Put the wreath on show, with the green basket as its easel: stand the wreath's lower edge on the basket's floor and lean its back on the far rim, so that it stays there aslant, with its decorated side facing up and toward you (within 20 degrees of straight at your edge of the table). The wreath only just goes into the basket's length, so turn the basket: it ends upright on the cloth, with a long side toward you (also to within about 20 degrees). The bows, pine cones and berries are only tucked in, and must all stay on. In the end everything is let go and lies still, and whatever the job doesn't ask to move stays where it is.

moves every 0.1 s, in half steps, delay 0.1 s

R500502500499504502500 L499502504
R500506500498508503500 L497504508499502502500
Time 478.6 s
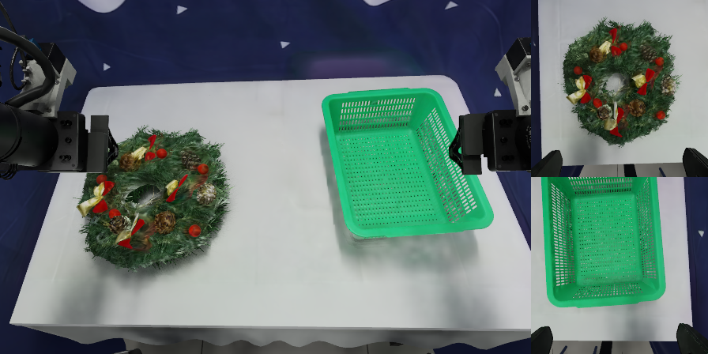C559 R570601320501588547600499500092 L434600322503588548600498498092

R500518497494526511492 L490518525495510506500
R501530496489546520492 L484530543493518512500
R501544493488570528486 L474550569489530520500
R502552491487590533489 L467564584486540524500
R503556490485604534484 L462578590483548528500
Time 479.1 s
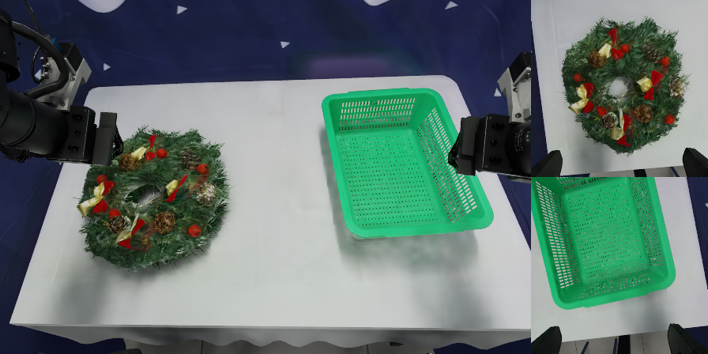C559 R570607318501592540598508479077 L432607330503591542599502488092

R504552488488612531489 L458582592484552530500
R506552487489618527487 L456580588489554530500
R506552487491620524492 L457580583489556530500
R507550485492620519500 L460578570489554524500
R508548483495618516500 L462576564490550523500
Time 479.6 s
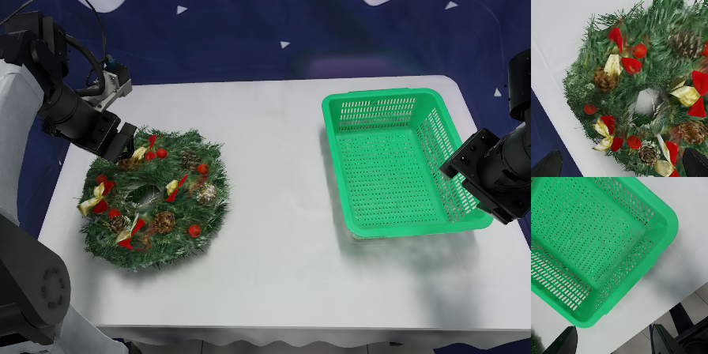C559 R569619314506597525562516423056 L425630348501596527589511456092

R510540487497602510500 L467556551494542518500
R510530490501588506500 L474538543496534515500
R510516497502562501500 L480514532501522511500
R508510499503542500500 L482500526505514509500
R508504503504526498500 L485490519508508506500
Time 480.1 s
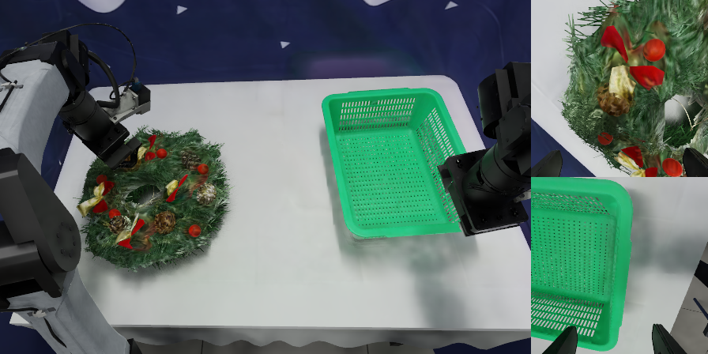C559 R569626311511598516515514402056 L422643354499598518576513436092

R506502502502516497500 L488488518506504505500
R505498504502510497500 L489488514505502504500
R506498505502506497500 L489488514
R506498505502506497500 L489488514
R505498504502504497500 L490490513
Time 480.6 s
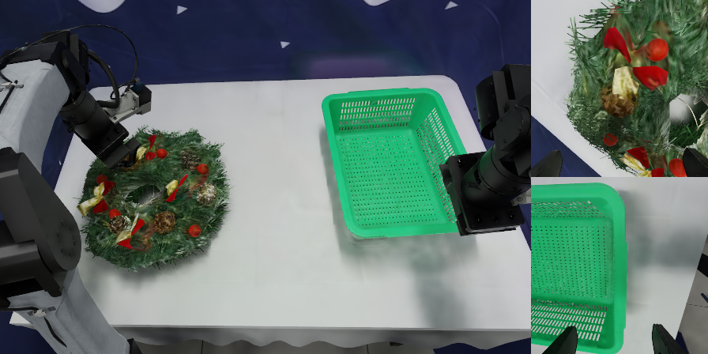C559 R570627311512598515508514401056 L421643355498598520573515434092

R505498504 L493492509
R503498502 L495496506
L496498505
hold
hold
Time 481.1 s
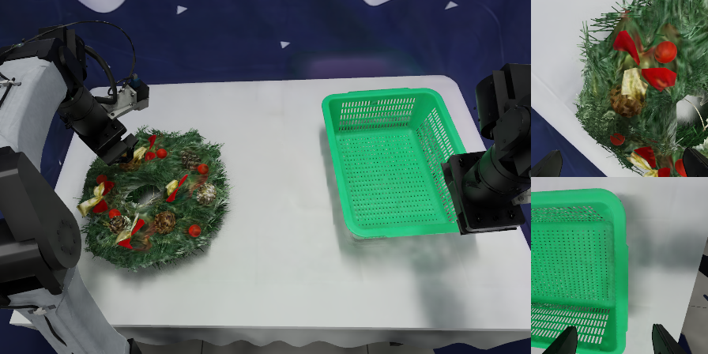C559 R570627312514598516506515401056 L420642357497598521573516434092

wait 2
R500506503 L500512497503498502500
R500514503 L498526496506498505500
R500544503 L501560486508498509500
R503572502 L505578471508498512500
R503590500 L508570468506498512500
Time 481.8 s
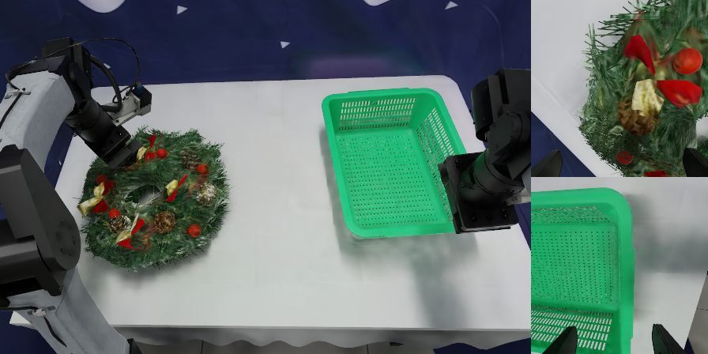C559 R571631314514597518506517402056 L419650359494596527573523436092

R504594498 L508556471504498508500
R504584498 L512542479503498505500
R504576495 L515536481
R505566497 L515528484
R505560494 L514526486
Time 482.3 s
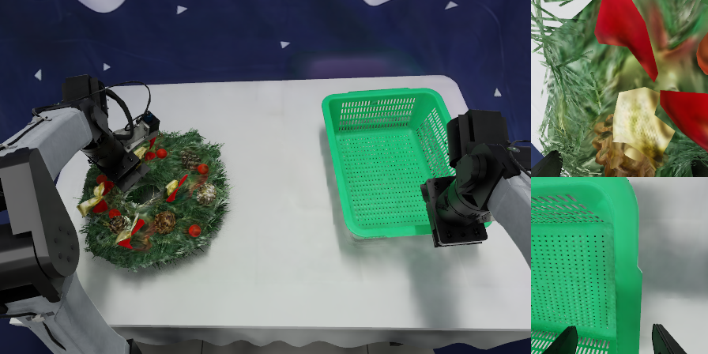C559 R571649316514597518506518402056 L418663357489595530572528437092

R505542494 L512524489
R506526492 L509526489
R507512495 L505528494495500496500
R507508495 L499530494492500494500
R505508494 L498530499487500490500
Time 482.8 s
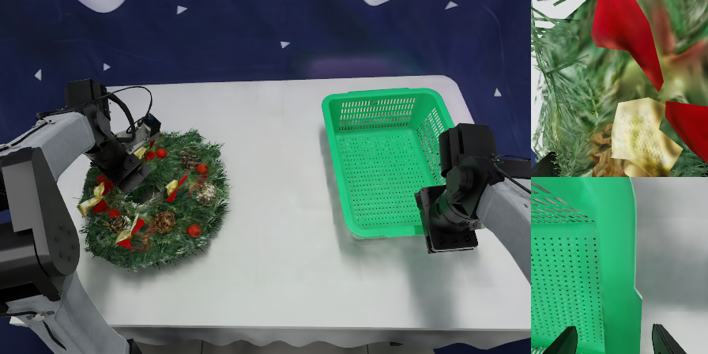C559 R571655315514597517506517402056 L417665358489595531572529437092

R505508494 L496524505487500487500
R505506494497498500460 L494514508486500482500
R502504497497498500460 L497510510487500477500
R501502498500498500467 L500508510487500477500
R501502498500500500484 L504508508489502476500
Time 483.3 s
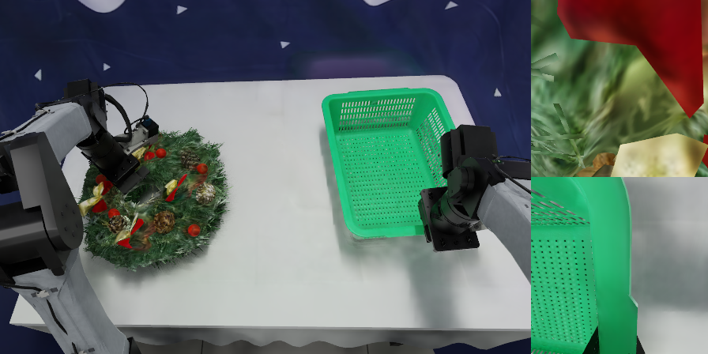C559 R572656315514598517506516402016 L416670358497598518575514435092

R499502494497500500486 L506508505489502478500
R498504493497500500486 L509508505492502481500
R499502494497500500486 L509506505498500486500
R499502494 L510504503500500490500
R498502496 L509504502501500493500
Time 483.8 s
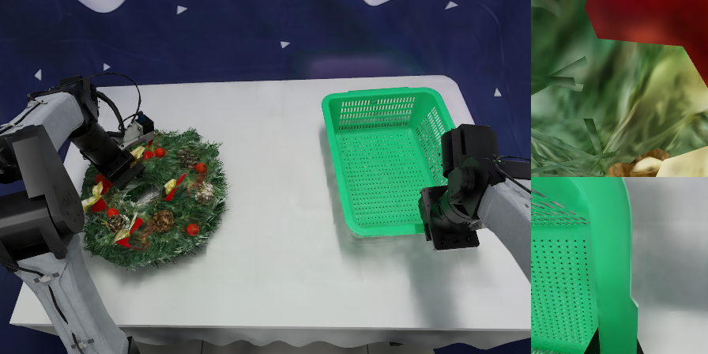C559 R572656316514597518506517402015 L416671358506599511575503434092

R500502497 L509504502502500494500
L509504502502500494500
L509502502
L509502502
L507502501
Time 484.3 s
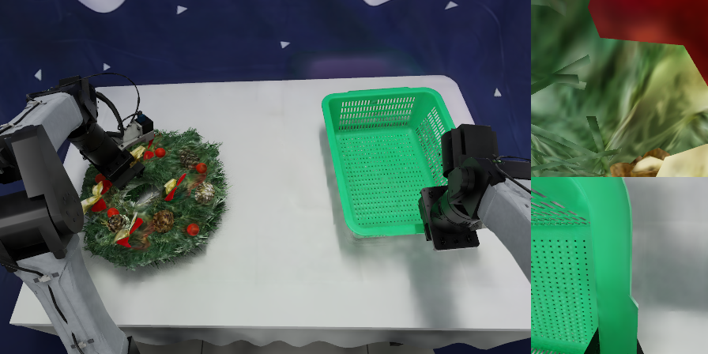C559 R572656316514597518506517402015 L416671358507599511575502434092

L507504501
L504502498
L502504497
L504504495
L502502497
L502502497
L502502497
L501502496
L501502496
L501502496
R500500500 L501502498500500500482
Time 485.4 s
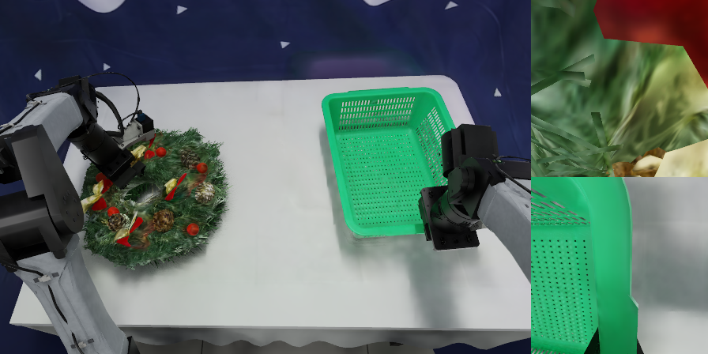C559 R572656316514597518506517402015 L416671359509599512575502434092

R499500502 L500500500500500500482
R502498501500498500490 L500500500500500500485
R503496500500496500490 L500498500500500500485
R510490500500482500490 L500494500500500500485
R516484500500470500490 L500488500
R520480503501452498490 L500478500
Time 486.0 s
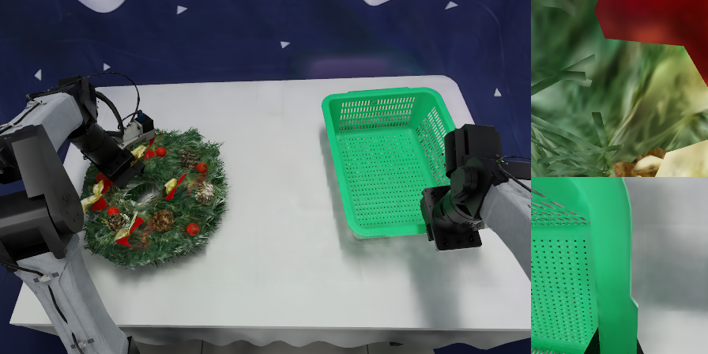C559 R573656315514597518508517402015 L416671359509599513575502434090

R519478508501436498490 L499468502
R516478518502422501490 L499450504
R509480527502412501490 L498432509
R502484540503406500490 L497410520510498503490
R497486546504406501490 L494394526515498504490
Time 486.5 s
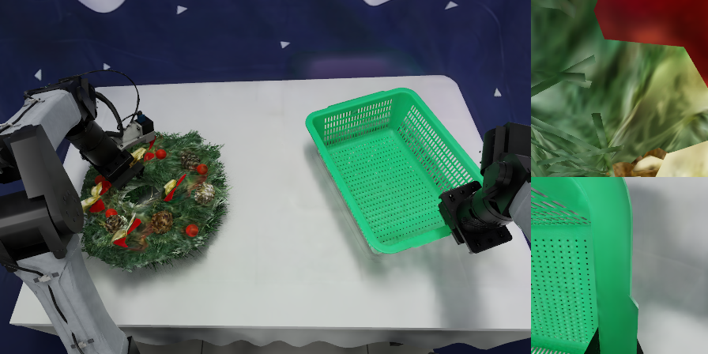C559 R580654316508598520536516408015 L417669356510599507575497434090

R490488551504406501490 L497380526516498505490
R487488556504408501490 L500368526518498506490
R482486562506410499490 L504358527521498509490
R479486565507412498490 L510354526523498510490
R474484569510414497490 L520352523524500511490
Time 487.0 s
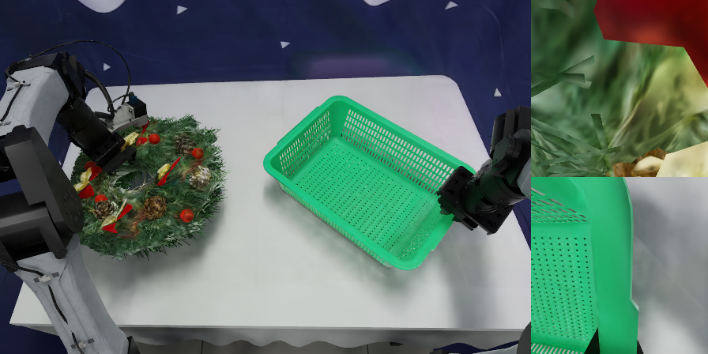C559 R579654323494598519575517436015 L418656357511599505576495435090

R466484572511414496490 L525348520526498513490
R455486576511414496490 L535352517527498514490
R451488578514416496490 L543358514528496517490
R454492574514428496490 L558374510529496518490
R456494565514438496490 L568386508530494516490
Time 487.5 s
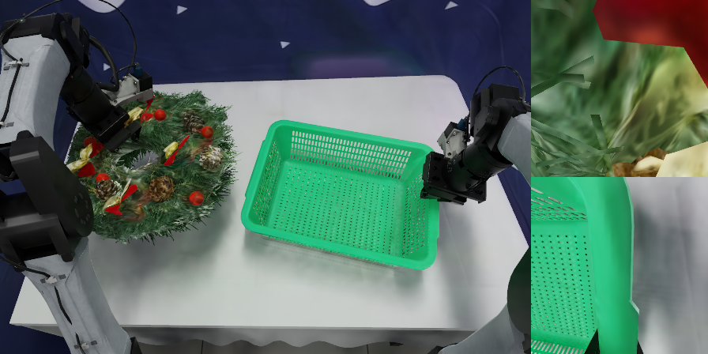C559 R572656333484598513596518479015 L425640359507599510575502434090

R467494551512454497490 L572394503532492515490
R478496541511466496490 L572402499532490515490
R488496534511478496490 L571412495531488512490
R494496531511484496490 L570418492530488511490
R496496528509486495540 L569420493531488509490
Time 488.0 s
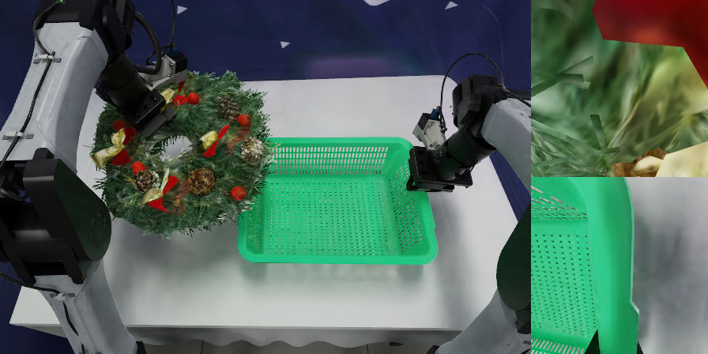C559 R567656337480597510598520498014 L443629361500597522574515434090

R496496528509488495540 L569418493532486508490
R496492530511490496528 L569418493533486506490
R496482530514494498500 L569416493535486505490
R498468529514498498500 L569418493536486500490
R500456523511500499500 L567418492537484499490
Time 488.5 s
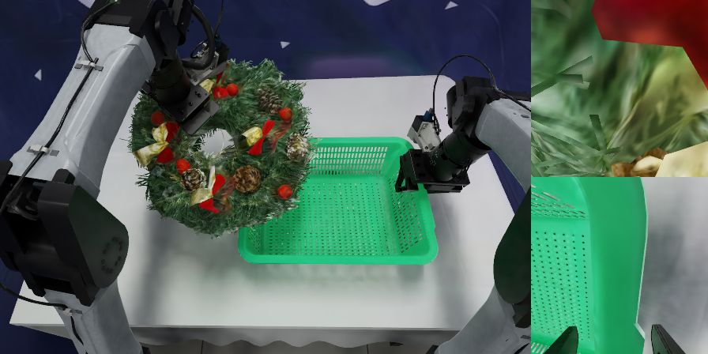C559 R567658338482598509598518503055 L461623361496594534574526438090

R503418512510500500500 L567418492537484496490
R503386502512500502500 L566418494538484494490
R500354497528496507500 L566418494540484491490
R490332490543494511500 L566418494539484490490
R481320469554490515500 L565418493538484487490
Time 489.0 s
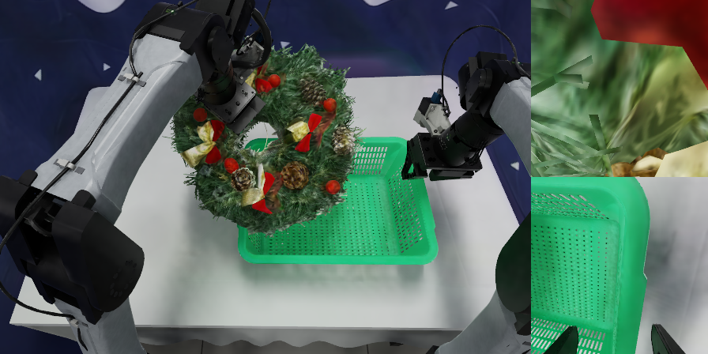C559 R566643337481598511598518506055 L479619362497588548576533444090

R468318457560486517500 L565418495538484484490
R459328439562480518500 L558420495538484481490
R450338427561478520500 L553422494536484480490
R445354415560476517500 L543424494533484480490
R436366406557474515500 L538422494532484482490
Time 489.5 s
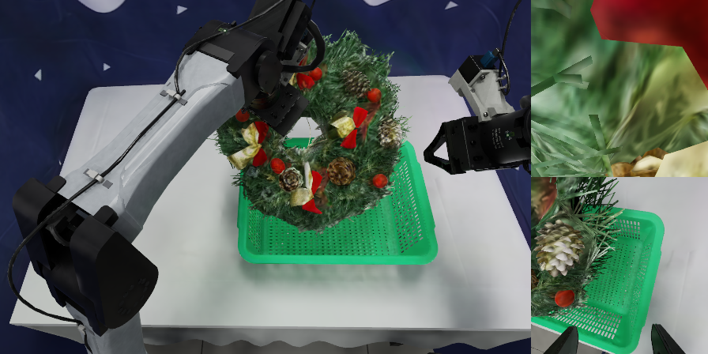C559 R561610326472586544595519523055 L497617362503581559579534450090

R437394409548474513500 L527424496529486482490
R443418417541476512500 L518426496526486483490
R459452445527482511500 L508430496524486486490
R469474465515488510500 L502430497523488487490
R480492484505492509500 L497432498522488489490
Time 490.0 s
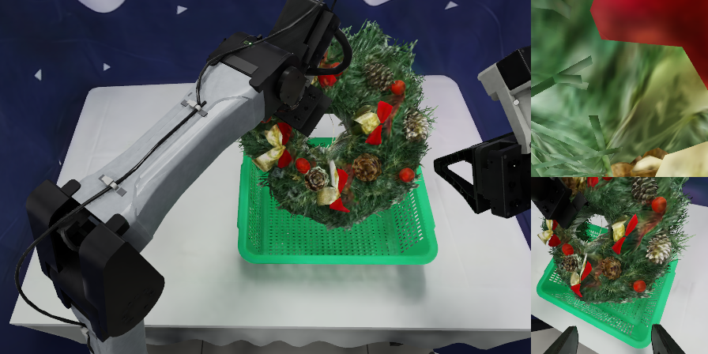C559 R553591310463568563591511540055 L505616361506576565582533454090

R486500489501496508500 L492434497519490489490
R489502491499498507500 L488432498519490489490
R490502490499498507500 L488430498517490491490
R490502490499498507500 L488430498519490492490
R490502490499498507500 L488430498519492492490
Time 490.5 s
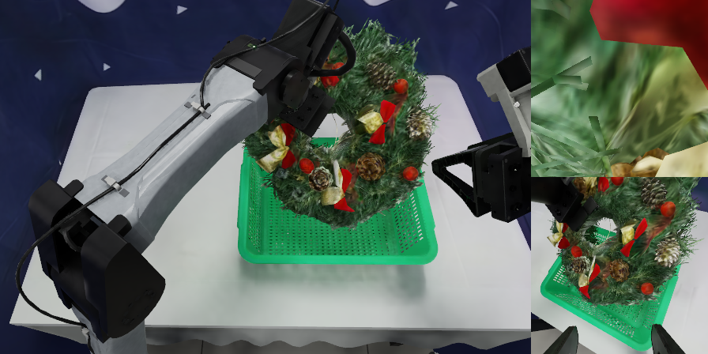C559 R552590310461567563590512542055 L505616361506575566583533455090

R493500492501500506500 L491432498517492491490
R497498495 L494440498515496491490
L497460500511498493490
L502480504505500497490
L503494502
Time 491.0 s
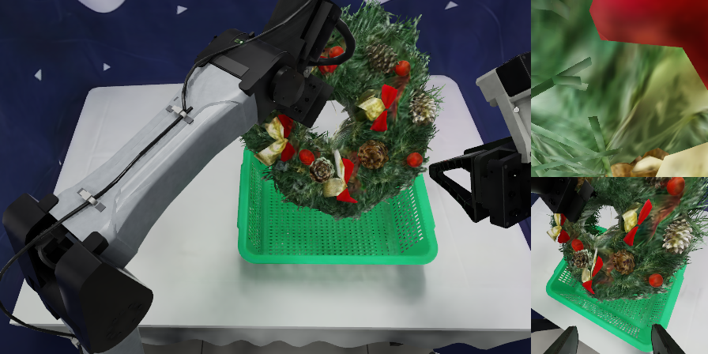C559 R551590309459566563589513543055 L504608361506570571586533461090

L503498502
hold
L503504502
L502508501
L502508501
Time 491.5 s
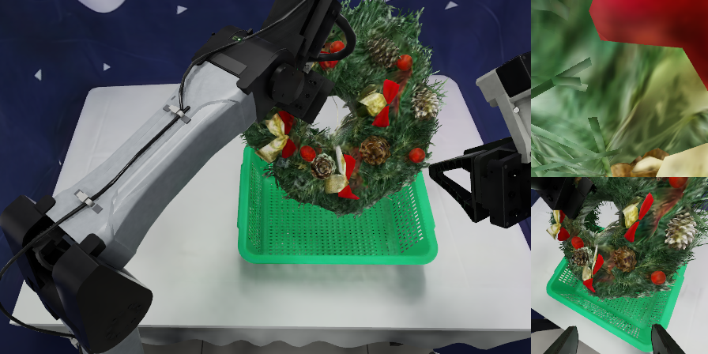C559 R551590309459566563589514543055 L504606361506569572586533461090

L502510501
L502510501
L502508501
L502508501
L502514501
L502518501
L502546497
L502576494
L495612481491500505490
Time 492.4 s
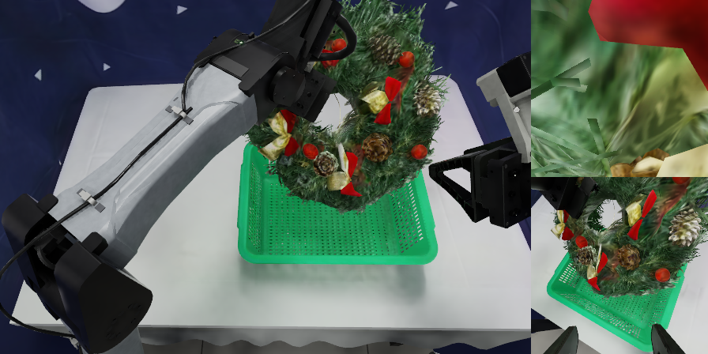C559 R551590309459566563589514543055 L505608362507567574587532462090

L493616474491500505490
L491600475493500502490
L490586477
L489570481
L488564483
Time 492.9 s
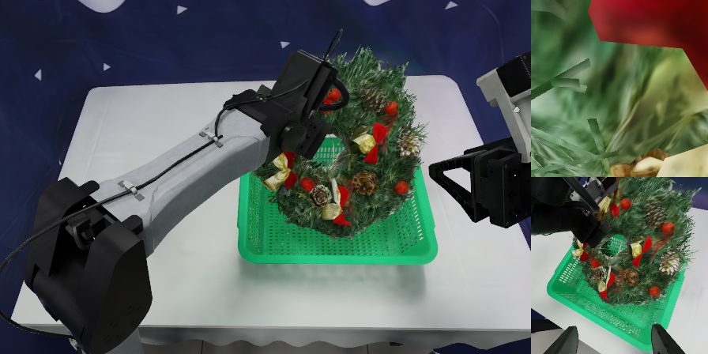C559 R551590309459566563589514543055 L506632361506571570585533459090

L490554487
L490552490
L491550493
L489552491
L487548490493498502490
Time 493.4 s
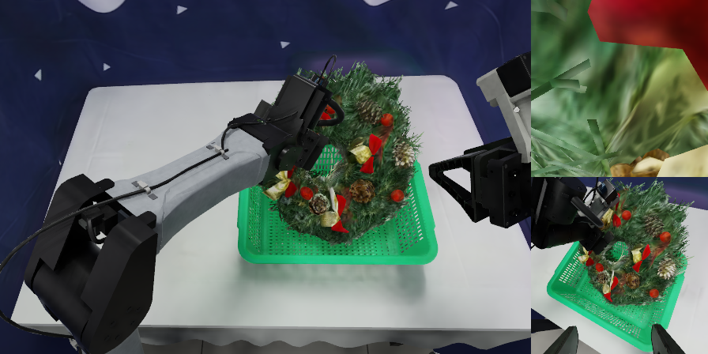C559 R551590309459566563589514543055 L506639361507569572586532460090

L487546490492498504490
L487544490492498504514
L487542490492498504500
L487542490492498504500
L487544490492498504500
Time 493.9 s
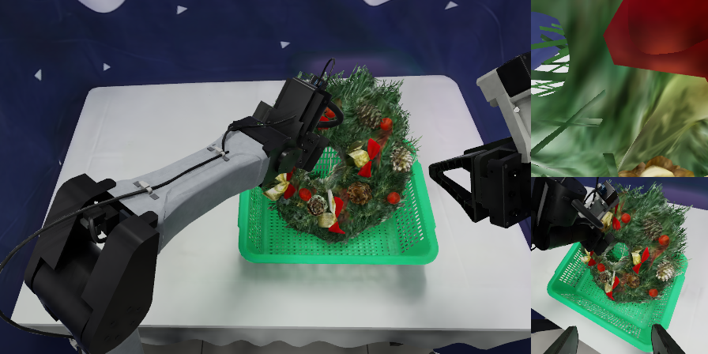C559 R551590309459566563589514543055 L506640361507569572586532461093

L486544489491498505500
L487542487491500505500
L490536490492500507500
L493528492493502505500
L495516496496502505500
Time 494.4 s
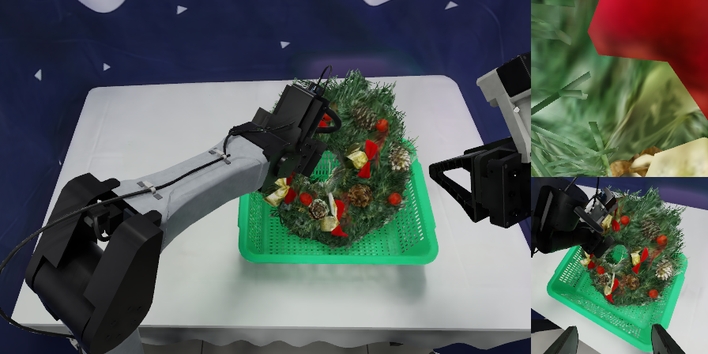C559 R551590309459566563589514543055 L505643360506570571587531461093

L495508496498500506500
L495504496501498508500
L491500498504494511500
L487498497508490516500
L487496497511486522500
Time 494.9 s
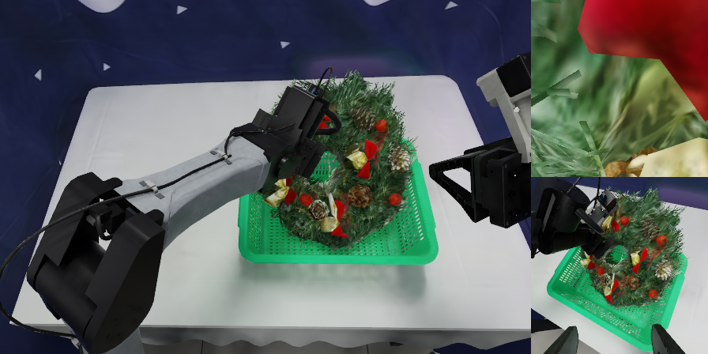C559 R551590309459566563589514543055 L505644360505570571586533462093

L488492496513484523500
L488490496515482522500
L490484497517482521500
L491480498517482521500
L492480501515484517500
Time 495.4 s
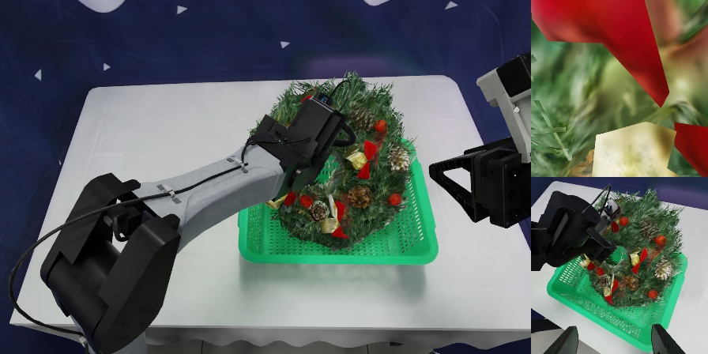C559 R551590309459566563589514543055 L505645358493566575584544469093

L492476507514486511500
L493472509512490507500
L494472511511492506500
L497472510510492503500
L497472510510494503500
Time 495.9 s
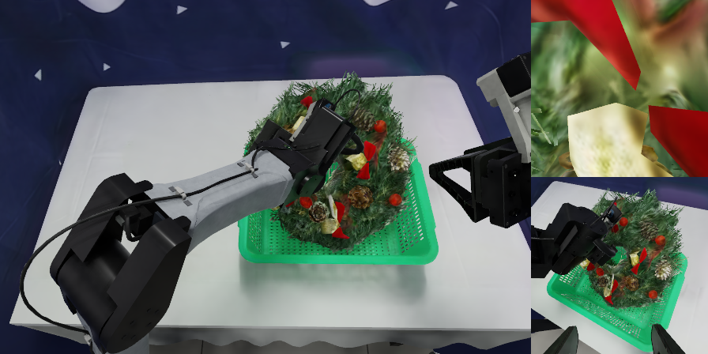C559 R551590309459566563589514543055 L504645357487564576582550473093

L497474510509494502500
L497478510507496501500
L497482508
L499490504
L500492503
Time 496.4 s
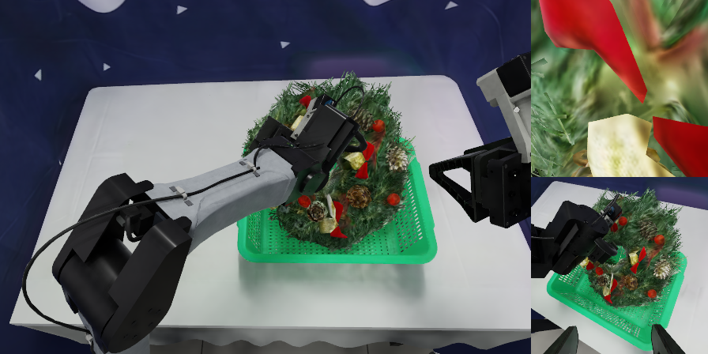C559 R551590309459566563589514543055 L504643358484561578582552476093

L500494503
L502496501
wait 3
L503504500
L504506498499500502500
L509508495
L515508491
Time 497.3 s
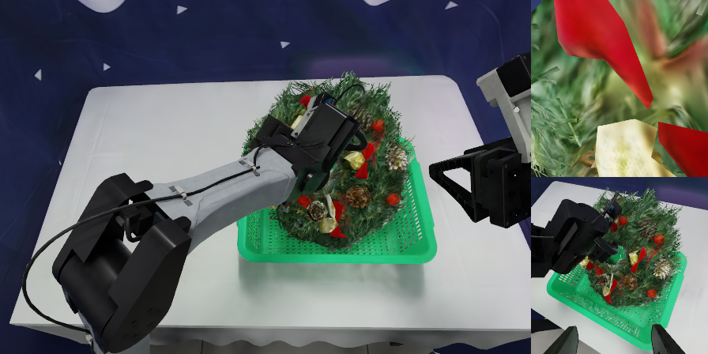C559 R551590309459566563589514543055 L504642358483560578582552477093

L516506487
L516504482
L514496476495502496500
L512488472493504492500
L510472465490510487500
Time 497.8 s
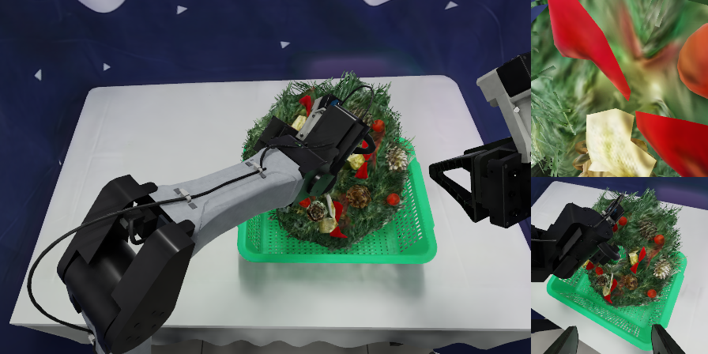C559 R551590309459566563589514543055 L505641356482560578581554478093

L511452460489514481500
L514428450490518471500
L516420444488518467500
L522410423486520456500
L529400408487520446500
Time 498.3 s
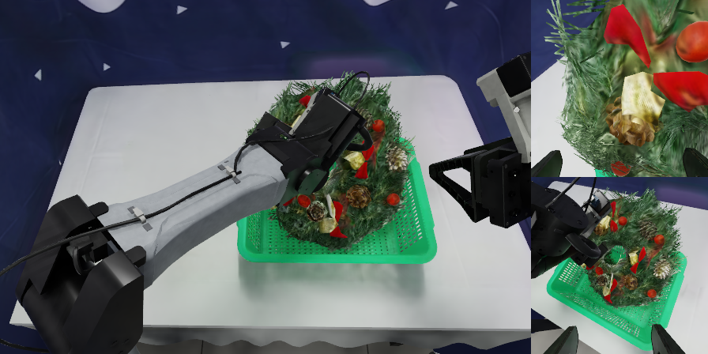C559 R551590309459566563589514543055 L504631349490566575584546471093

L530388388487520436500
L527388376485518429500
L518402371481518431500
L512418369477520436500
L509446385477518449500
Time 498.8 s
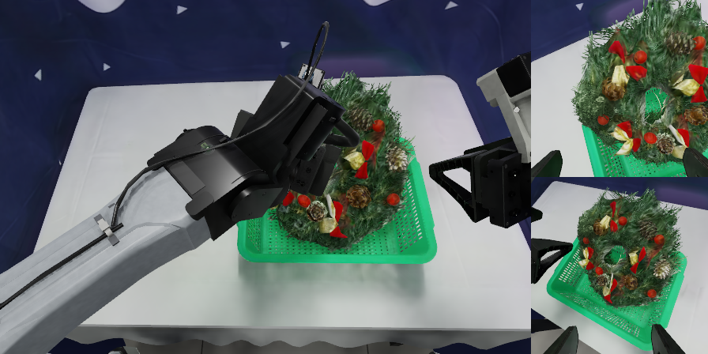C559 R551590309459566563589514543055 L504607329521566572592511463093

L509466402478518457500
L512492430481514472500
L511510450482514484500
L513524464485512493500
L510528472487512497500
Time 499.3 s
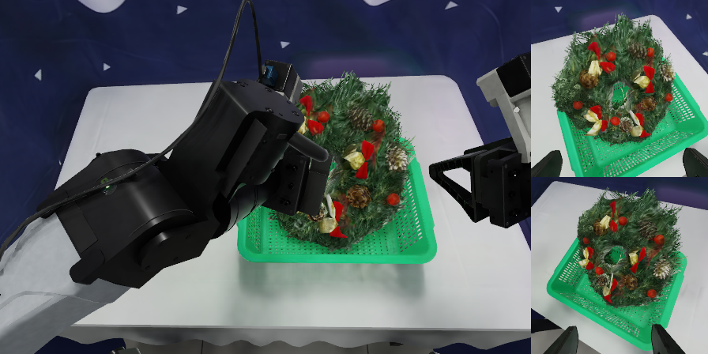C559 R551590309459566563589514543055 L504596317539562568590489459093

L508526473488510498500
L507526475488510498500
L506526477490510500500
L507526478490510500500
L508522481492508501500
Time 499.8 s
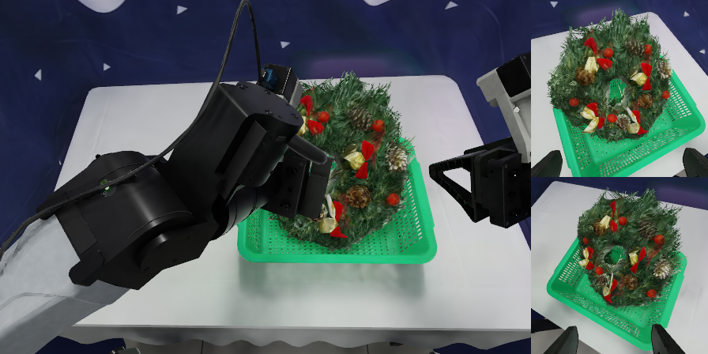C559 R551590309459566563589514543055 L504597316540563566590487458093

L506514487494506501500
L502508494
L500504497
hold
hold
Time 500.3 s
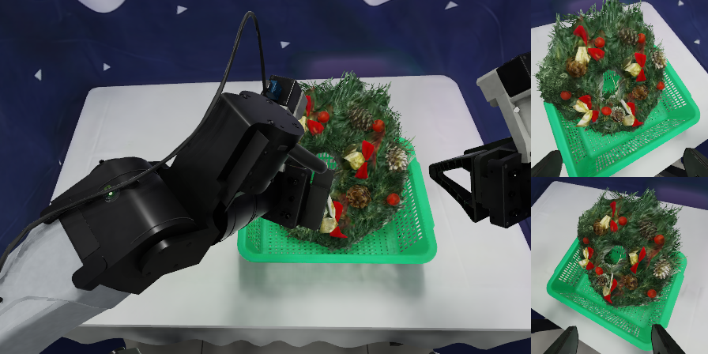C559 R551590309459566563589514543055 L505600313543566562588485455093

hold
hold
hold
hold
hold
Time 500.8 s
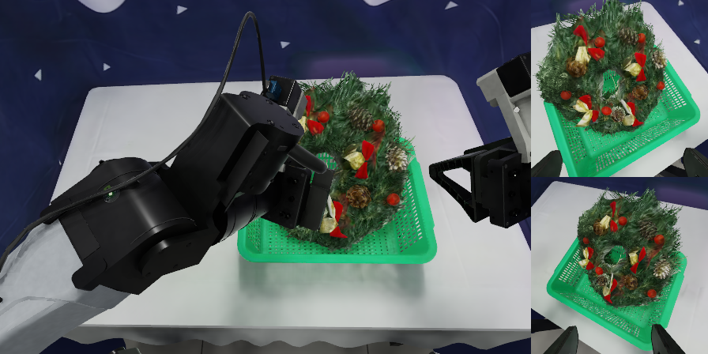C559 R551590309459566563589514543055 L505600313543566562588485455093

hold
hold
hold
hold
hold
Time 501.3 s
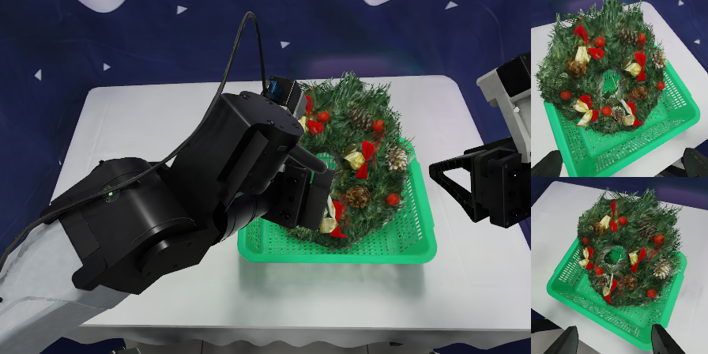C559 R551590309459566563589514543055 L505600313543566562588485455093

hold
